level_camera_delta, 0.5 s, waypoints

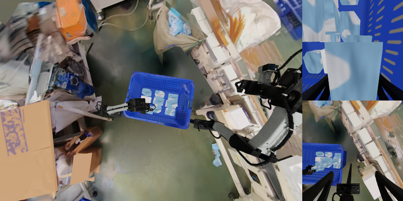R 498 569 152, 7 87 49, 99 -1 -13, 94. L -140 1172 41, 23 97 -2, -18 3 -98, 84. Camera 1753, -6 99 12, 100 7 0

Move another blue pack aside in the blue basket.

R500500500 L514518488495504493510
